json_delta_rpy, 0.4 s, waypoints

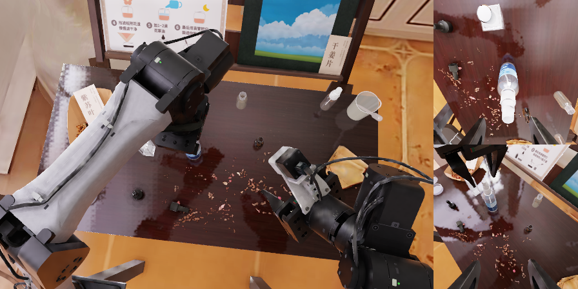R 267 -147 206, 47 57 -67, 77 -64 -2, 55. L 343 26 156, -1 -1 -100, 99 -11 -1, 50. Camera 179 -53 760, 24 3 -97, 14 -99 0

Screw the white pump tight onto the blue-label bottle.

{"right": {"grip": 0.61}, "left": {"position": {"x": 0.9, "y": -4.7, "z": -23.6}, "rotation": {"roll": -1.1, "pitch": -1.9, "yaw": -0.7}}}
